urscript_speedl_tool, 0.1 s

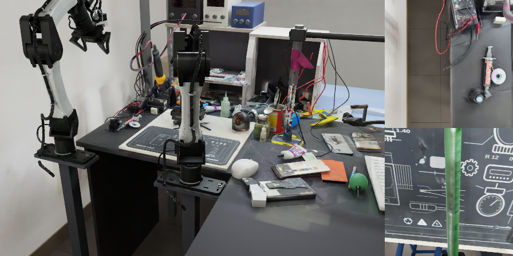R -19 552 1168, -6 99 -9, 96 3 -29, 6. L -359 317 1428, 17 89 43, 92 1 -39, 94. Camera 619, 0 41 91, 100 0 0

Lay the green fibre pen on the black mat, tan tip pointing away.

speedl(in_tool([-0.050, 0.011, 0.063, -0.04, 0.01, 0.15]), a=5) # right
rq_move(255) # right
speedl(in_tool([0.000, 0.000, 0.000, 0.00, 0.00, 0.00]), a=5) # left
rq_move(0) # left
